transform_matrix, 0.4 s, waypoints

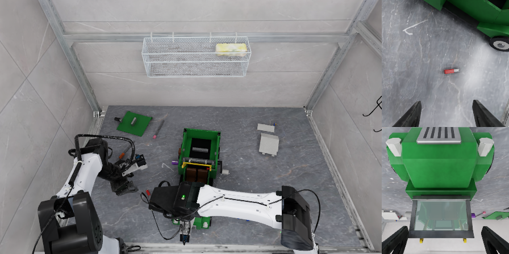R 182 67 144, 50 -7 -87, 14 99 0, 93. L 259 287 115, 11 -44 -89, -91 -41 9, 67. Camera -111 65 899, 63 0 -78, 0 -100 0
right matrix: -0.857 0.137 0.496 0.182 0.119 0.991 -0.067 0.067 -0.501 0.001 -0.866 0.144; gripper: 0.093
left matrix: 0.399 -0.910 0.113 0.259 -0.800 -0.405 -0.441 0.287 0.448 0.085 -0.890 0.115; gripper: 0.067

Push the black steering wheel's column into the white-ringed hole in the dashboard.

right matrix: -0.860 0.240 0.451 0.176 0.238 0.969 -0.060 0.049 -0.452 0.056 -0.890 0.174; gripper: 0.094
left matrix: 0.529 -0.847 -0.053 0.269 -0.845 -0.520 -0.126 0.361 0.079 0.112 -0.991 0.106
